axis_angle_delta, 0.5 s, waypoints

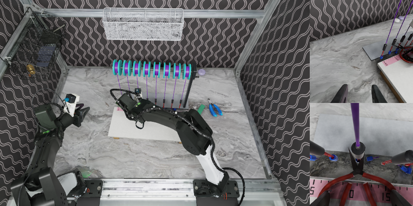R 367 49 85, 60 -1 -80, 1 -100 2, 78. L 322 298 182, 81 -45 -37, -49 -87 0, 32. Camera -138 -21 921, 55 -1 -83, 0 -100 1

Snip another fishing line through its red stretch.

right position: 0.1 0.1 0.0; rotation: 0.75 -0.50 0.44 0.3; gripper: 7.8
left position: 0.0 -0.1 0.0; rotation: 0.82 -0.56 0.11 0.6; gripper: 3.2
